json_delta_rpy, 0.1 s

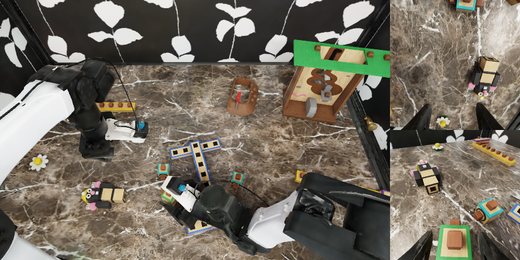R 208 77 50, 43 82 -39, 88 -47 -1, 57. L 300 233 143, 1 1 -100, -99 -10 -1, 56. Camera 1 5 712, 53 1 -85, 0 -100 -1

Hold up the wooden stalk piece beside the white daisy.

{"right": {"rotation": {"roll": 0.1, "pitch": 0.2, "yaw": -0.1}}, "left": {"grip": 0.62}}
